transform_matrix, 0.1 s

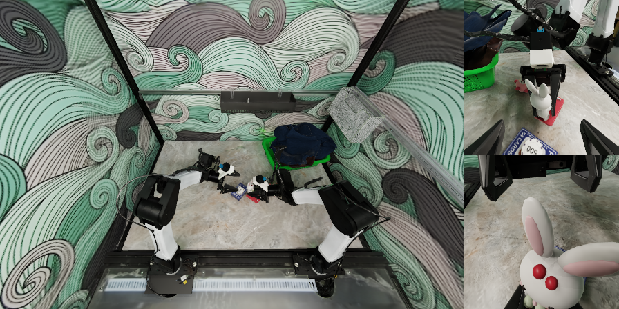R 303 -38 81, 13 92 -36, 98 -17 -7, 31. L 318 35 149, -14 -97 -21, -99 15 1, 78. Camera -58 59 799, 65 0 -76, 0 -100 0
right matrix: 0.125 0.984 0.130 0.303 0.350 -0.166 0.922 -0.038 0.928 -0.070 -0.365 0.081; gripper: 0.031
left matrix: -0.023 -0.989 -0.144 0.318 -0.210 0.145 -0.967 0.035 0.978 0.008 -0.211 0.149; gripper: 0.078

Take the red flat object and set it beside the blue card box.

right matrix: 0.050 0.989 0.136 0.308 0.317 -0.145 0.937 -0.031 0.947 -0.004 -0.321 0.099; gripper: 0.000
